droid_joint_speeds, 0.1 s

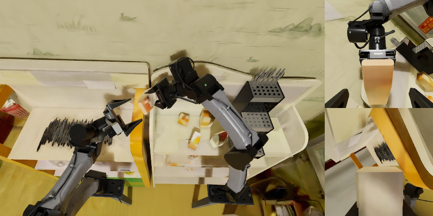R joints 45 111 133 -65 -25 91, 295 85 361, 17 77 -62, -51 -47 -72, 47. L joints -8 46 28 50 55 23, 217 142 377, 37 -88 28, -52 -45 -73, 88. Camera -106 34 910, 54 0 -84, 5 -100 2

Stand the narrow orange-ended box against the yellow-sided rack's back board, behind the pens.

[0.00, 0.00, 0.00, 0.00, 0.00, 0.00, 0.98, -0.45, 0.30, 0.19, -0.09, -0.40, 0.25, 0.05]
